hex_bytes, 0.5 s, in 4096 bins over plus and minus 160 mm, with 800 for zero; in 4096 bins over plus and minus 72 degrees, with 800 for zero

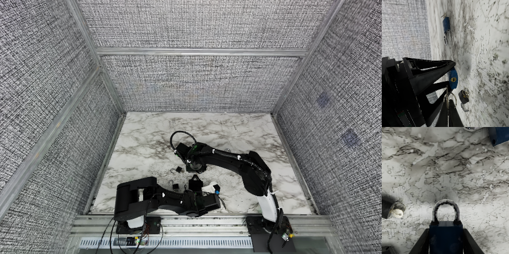R 36 827 382, 6 98 20, 100 -7 2, 38. L 28 802 325, 0 37 93, -1 93 -37, 1. Camera 887, 0 77 64, 100 -1 0

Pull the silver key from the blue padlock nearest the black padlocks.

72A7DB8FC8038D7800FFF7F896E8176947F6822FFF
